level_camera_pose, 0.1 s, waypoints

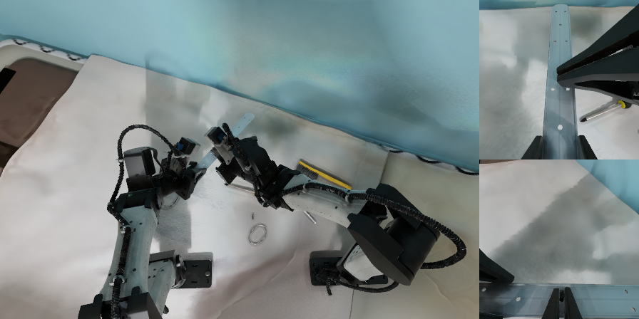R -69 738 311, -68 49 55, 63 0 77, 5. L -115 750 268, 57 61 55, 77 -15 -62, 31. Camera 867, 0 93 36, 100 1 0
R483684328432549555563500577005 L471687317557561555577485438031

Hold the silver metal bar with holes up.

R482679329429541557563499578000 L471688317555561556578486439000
